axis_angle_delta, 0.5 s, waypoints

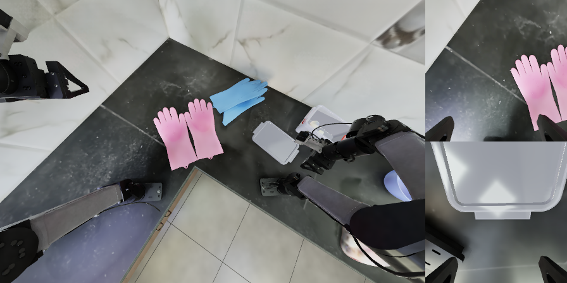R 111 -417 66, -6 3 -100, 68 -73 -7, 91. L 272 357 318, 47 0 -88, 3 -100 2, 92. Camera 55 5 566, 28 -3 -96, -4 -100 2

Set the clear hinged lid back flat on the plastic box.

right position: 1.1 0.7 -1.4; rotation: -0.42 -0.81 0.42 3.9; gripper: 9.2
left position: 0.0 0.0 0.0; rotation: 0.23 -0.29 -0.93 0.1; gripper: 9.2
